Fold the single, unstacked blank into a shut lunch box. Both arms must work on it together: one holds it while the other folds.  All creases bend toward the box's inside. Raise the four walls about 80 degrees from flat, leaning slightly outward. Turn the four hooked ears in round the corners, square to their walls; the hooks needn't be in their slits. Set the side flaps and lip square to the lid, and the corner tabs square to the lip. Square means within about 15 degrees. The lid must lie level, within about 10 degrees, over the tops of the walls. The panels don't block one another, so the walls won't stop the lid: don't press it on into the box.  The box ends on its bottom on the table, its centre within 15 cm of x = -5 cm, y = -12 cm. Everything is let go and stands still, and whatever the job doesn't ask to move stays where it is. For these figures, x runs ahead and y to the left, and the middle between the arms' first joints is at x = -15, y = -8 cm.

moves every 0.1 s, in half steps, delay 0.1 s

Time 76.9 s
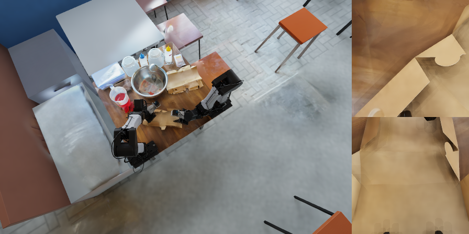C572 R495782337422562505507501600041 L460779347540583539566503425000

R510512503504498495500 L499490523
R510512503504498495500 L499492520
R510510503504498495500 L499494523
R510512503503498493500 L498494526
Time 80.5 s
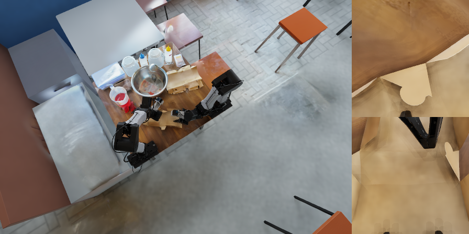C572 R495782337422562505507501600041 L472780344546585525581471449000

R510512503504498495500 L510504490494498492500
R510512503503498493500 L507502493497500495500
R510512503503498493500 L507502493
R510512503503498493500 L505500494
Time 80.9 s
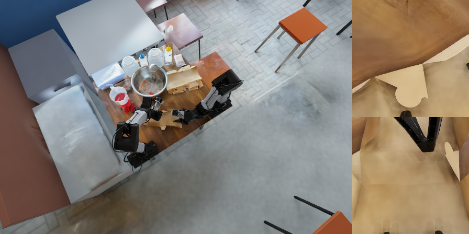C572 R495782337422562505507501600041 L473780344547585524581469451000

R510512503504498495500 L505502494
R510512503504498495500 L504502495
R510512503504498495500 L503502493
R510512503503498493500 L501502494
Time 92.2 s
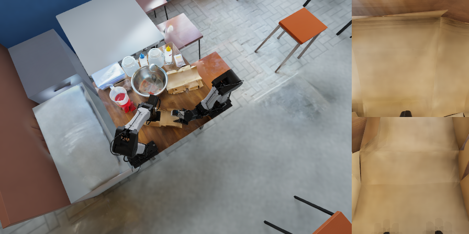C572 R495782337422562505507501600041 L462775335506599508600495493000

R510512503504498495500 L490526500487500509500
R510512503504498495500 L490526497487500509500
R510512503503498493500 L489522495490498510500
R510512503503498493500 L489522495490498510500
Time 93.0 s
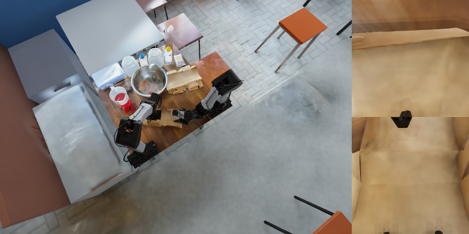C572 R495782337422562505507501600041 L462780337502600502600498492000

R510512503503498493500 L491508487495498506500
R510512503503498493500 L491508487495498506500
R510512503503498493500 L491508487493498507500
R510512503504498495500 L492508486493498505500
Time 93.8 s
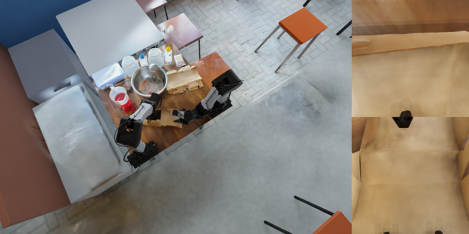C572 R495782337422562505507501600041 L461781337500600502600500493000

R510512503503498493500 L499504491
R510512503504498495500 L497504492
R510512503504498495500 L498502494
R510512503504498495500 L499502496
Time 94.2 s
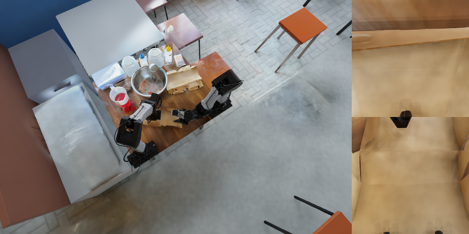C572 R495782337422562505507501600041 L461781336500600501600500493000

R510512503503498493500
R510512503503498493500
R510512503503498493500
R510512503504498495500
R510512503504498495500 L500500493
R510512503504498495500 L499500481
R510512503503498493500 L499494481
R510512503503498493500 L502484486
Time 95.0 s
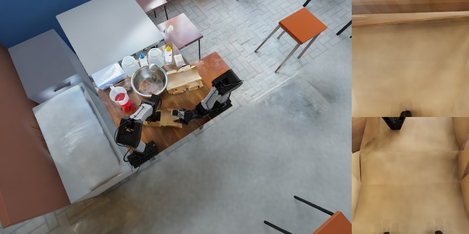C572 R495782337422562505507501600041 L460782333499600499600500494000

R510512503503498493500 L502476486
R510512503504498495500 L503468483
R510512503504498495500 L501468477
R510512503504498495500 L501470473
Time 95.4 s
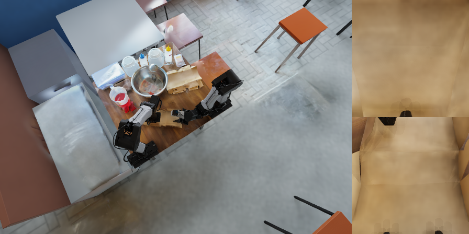C572 R495782337422562505507501600041 L460779332500600500600500493000

R510512503503498493500 L499478474
R510512503503498493500 L499484474
R510512503503498493500 L498488477
R510512503504498495500 L501490484
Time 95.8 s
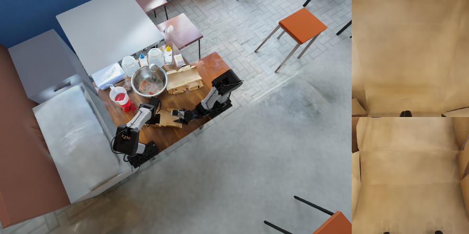C572 R495782337422562505507501600041 L460777327500600499600500493000

R510512503504498495500 L501490492
R510512503504498495500 L502492499
R510512503503498493500 L503492500
R510512503503498493500 L503492500
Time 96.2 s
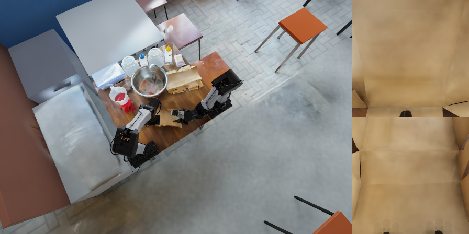C572 R495782337422562505507501600041 L460776326499600499600501494000

R510512503503498493500 L501492502
R510512503504498495500 L501494502
R510512503504498495500 L501496502
R510510503504498495500
R510512503503498493500
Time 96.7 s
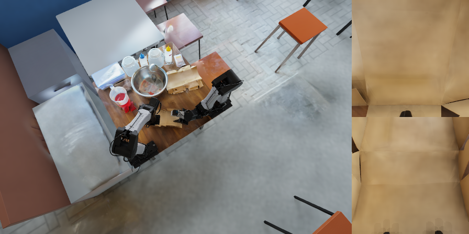C572 R495782337422562505507501600041 L460776326500600500600500494000

R510512503503498493500
R510512503503498493500 L503494515
R510512503504498495500 L503488529
R510512503504498495500 L502484528500512500514
R510512503504498495500 L503482525503524500506
R510512503503498493500 L494482512502538503500
R510512503503498493500 L487482506502548503500
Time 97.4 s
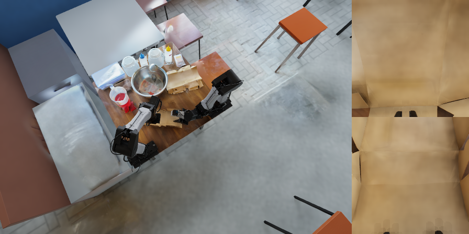C572 R495782337422562505507501600041 L460774328500600500599500486002

R510512503503498493500 L482476510505554504506
R510512503504498495500 L478472513508556504506
R510512503504498495500 L473472514510558503507
R510512503504498495500 L470476513508560504505
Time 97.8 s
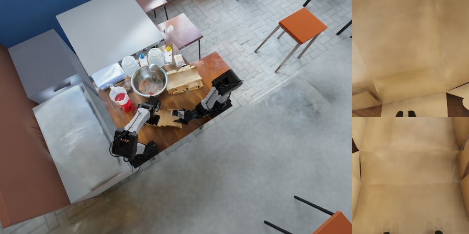C572 R495782337422562505507501600041 L458772328499600501593502462008

R510512503503498493500 L469480512508560504506
R510512503503498493500 L470484509506560505500
R510512503503498493500 L470488506505560504505
R510512503504498495500 L468492503505562504500
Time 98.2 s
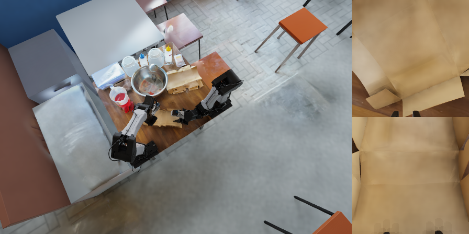C572 R495782337422562505507501600041 L454769329499600505581504442015

R510512503504498495500 L468500500503562505506
R510512503504498495500 L469504497503562505500
R510512503503498493500 L471510501505562504506
R510512503503498493500 L472512505505562504500
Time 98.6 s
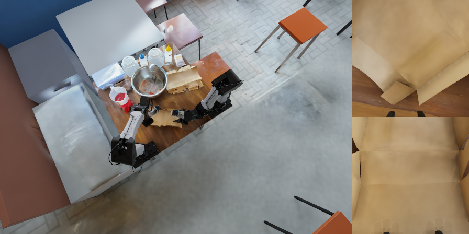C572 R495782337422562505507501600041 L449769328498600506563506423022

R510512503503498493500 L477516509507562503505
R510512503504498495500 L481520511508564501500
R510512503504498495500 L486524512508562501505
R510510503504498495500 L491524511510562500500
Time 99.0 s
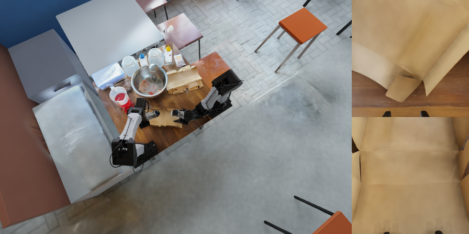C572 R495782337422562505507501600041 L444772327498600507540507409028

R510512503503498493500 L496522515510562500506
R510512503503498493500 L499520516510560500500
R510512503503498493500 L503512518509546499500
R510512503504498495500 L504510517508544497500
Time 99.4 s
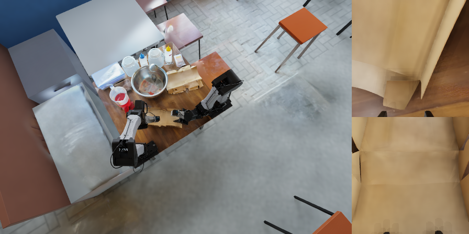C572 R495782337422562505507501600041 L443776326499600509511510401034

R510512503504498495500 L504510517508544497500
R510512503504498495500 L504510512508538497500
R510512503503498493500 L504510509505532497500
R510512503503498493500 L504512509505520497500
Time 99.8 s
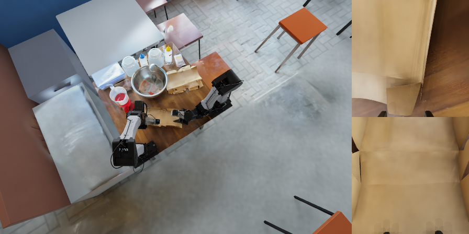C572 R495782337422562505507501600041 L443777328500599512495512401034

R510512503503498493500 L504514509504512495500
R510512503504498495500 L504512509504508495500
R510512503504498495500 L504508509503506493500
R510512503504498495500 L506506508501504494500
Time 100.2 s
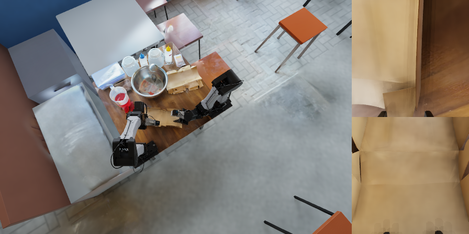C572 R495782337422562505507501600041 L443778328500599513489513401034

R510512503503498493500 L505506507
R510512503503498493500 L505506504
R510512503503498493500 L505506504
R510512503504498495500 L505504504
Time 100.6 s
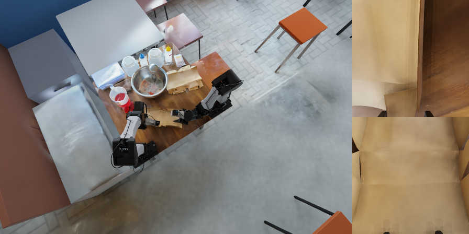C572 R495782337422562505507501600041 L443779328501599513488513402034

R510512503504498495500 L504502502
R510510503504498495500
R510512503503498493500
R510512503503498493500
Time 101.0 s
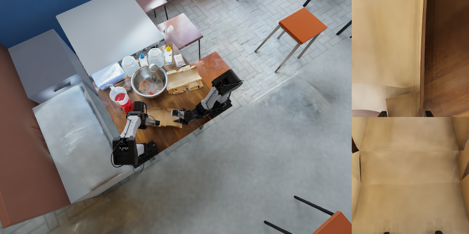C572 R495782337422562505507501600041 L443779329503599513488513402034

R510512503503498493500
R510512503504498495500 L500502503500500500510
R510510503504498495500 L499502506501500502510
R510512503504498495500 L499506506
R510512503503498493500 L499506506
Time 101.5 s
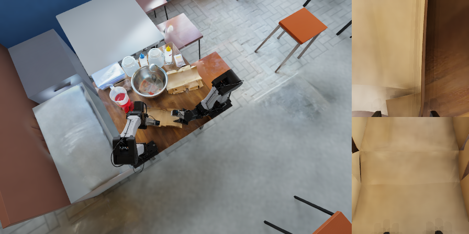C572 R495782337422562505507501600041 L443780329503599513488513402044

R510512503503498493500 L500508503
R510512503503498493500 L500512500
R510512503504498495500 L499510498
R510512503504498495500 L500510500
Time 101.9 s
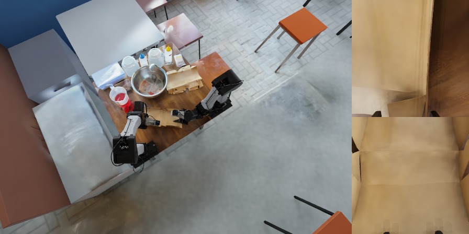C572 R495782337422562505507501600041 L443781329503599513488514402044

R510512503504498495500 L498506501500500500495
R510512503503498493500 L498504501498500501495
R510512503503498493500
R510512503503498493500
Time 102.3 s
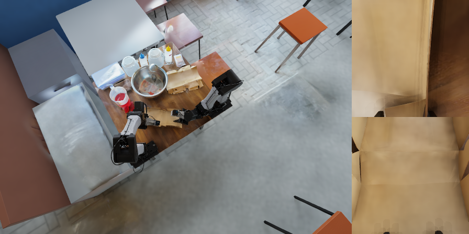C572 R495782337422562505507501600041 L443782329503599513488513402039

R510512503504498495500
R510510503504498495500
R510512503504498495500 L500498503501500502494
R510512503503498493500 L500498503501500502494
R510512503503498493500
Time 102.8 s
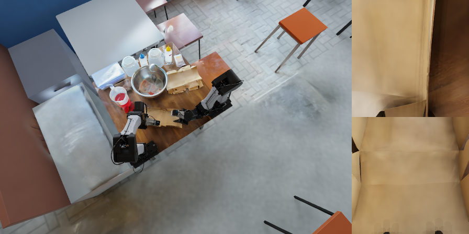C572 R495782337422562505507501600041 L443782329503599513488513402035

R510512503503498493500
R510512503504498495500
R510512503504498495500
R510512503504498495500 L498498501501500502493
R510512503503498493500 L497498500501500502493
R510512503503498493500 L499500498500500500492
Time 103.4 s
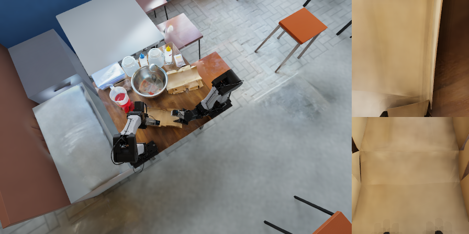C572 R495782337422562505507501600041 L443782330503599514488514402030

R510512503503498493500 L499500498500500500493
R510512503503498493500 L499500498500500500494
R510512503504498495500 L500500497500500500505
R510512503504498495500
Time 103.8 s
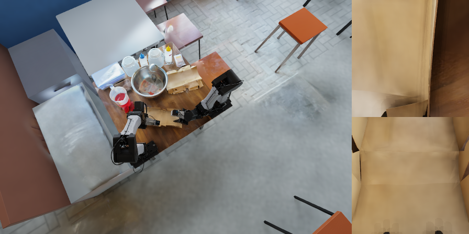C572 R495782337422562505507501600041 L443781330503599514487515402028

R510512503504498495500
R510512503503498493500
R510512503503498493500
R510512503503498493500
R510512503503498493500
R510512503503498493500
R510512503503498493500
R510512503504498495500
R510512503504498495500
R510512503503498493500
R510512503503498493500
R510512503503498493500 L500500500502500499500
R510512503503498493500 L502498503503502498500
R510512503504498495500 L505498507509504496500
R510512503503498493500 L504496509514506495500
R510512503503498493500 L506494513520508493500
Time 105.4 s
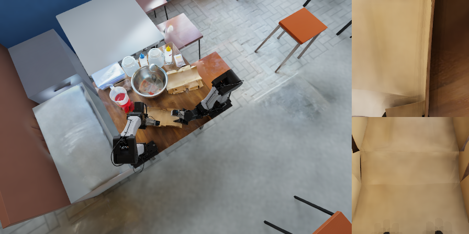C572 R495782337422562505507501600041 L443782330503598517487517402027

R510512503503498493500 L508492514521508492500
R510512503504498495500 L507490517526510492500
R510512503504498495500 L508490519529512489500
R510510503504500495500 L510490518531514488500
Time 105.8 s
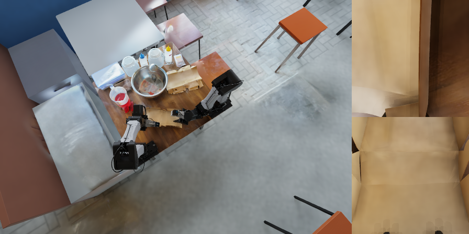C572 R495782337422562504507501600041 L443781329506596526487527405027

R510512503503500493500 L510488518532514490500
R510512503503500493500 L509488513530514491500
R510512503503498493500 L508490511528514491500
R510512503503498493500 L507492510524512493500
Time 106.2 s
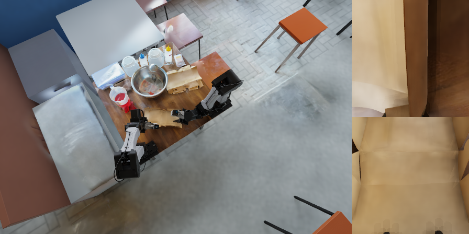C572 R495782337422562504507501600041 L443781329510592537486538409027

R510512503503498493500 L506494508520512493500
R510512503503500493500 L505494507517510496500
R510512503503500493500 L503496505513508498500
R510512503503500493500 L502498503509506499500
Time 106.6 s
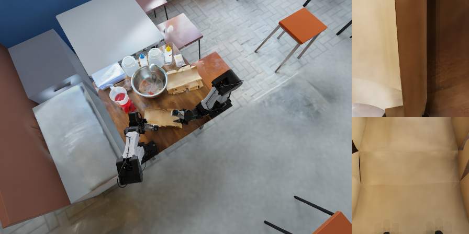C572 R495782337422562504507501600041 L444781329513588546486547413027

R510512503503498493500 L501500502504504499500
R510512503503498493500
R510512503503498493500 L501498504
R510512503503500493500
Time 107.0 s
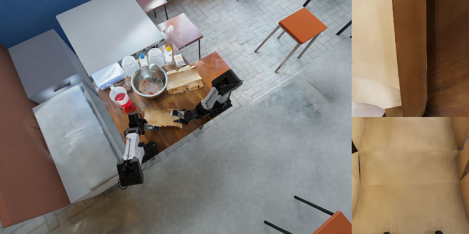C572 R495782337422562504507501600041 L444780329513587547486548413027

R510512503503500493500 L501498504
R510512503503500493500 L501498504
R510512503503498493500 L501496504
R510512503503498493500 L501496504
R510512503503498493500 L501498504
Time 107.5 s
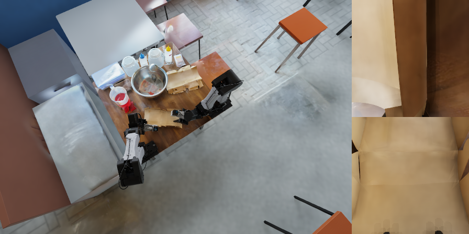C572 R495782337422562504507501600041 L444780329514587547486548414027

R510512503503500493500 L501498504
R510512503503500493500 L501498504
R510512503503500493500 L501498504
R510512503503498493500 L500498503
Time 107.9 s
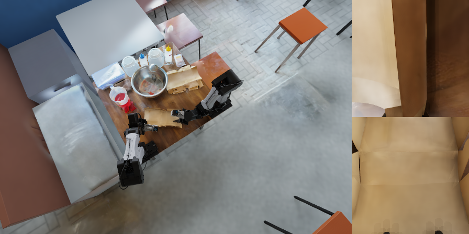C572 R495782337422562504507501600041 L444780329514587547485549414027

R510512503503498493500
R510512503503498493500
R510512503503500493500
R510512503503500493500 L501500502500500500514
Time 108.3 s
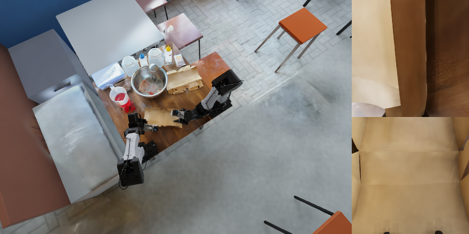C572 R495782337422562504507501600041 L444780329514587548485549414027

R510512503503500493500
R510512503503498493500 L500498500500498500496
R510512503503498493500 L500500500499496498489
R510512503503498493500 L499500498499496498495
